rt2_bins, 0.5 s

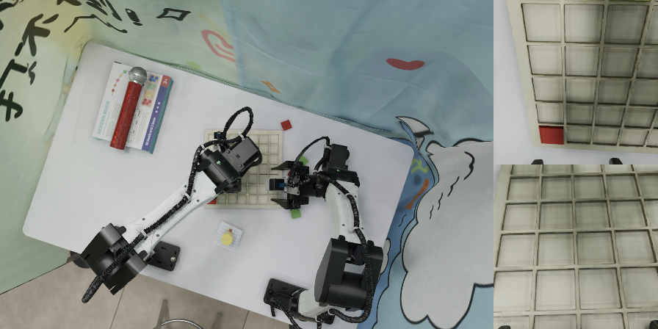R 283 -63 17, -22 73 -65, 96 29 0, 80. L 244 79 80, -11 1 -99, 32 -95 -5, 39. Camera 272 18 1034, 4 1 -100, 31 -95 0

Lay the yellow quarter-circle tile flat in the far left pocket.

0 128 128 128 128 128 128 41 167 125 125 121 111 128 148
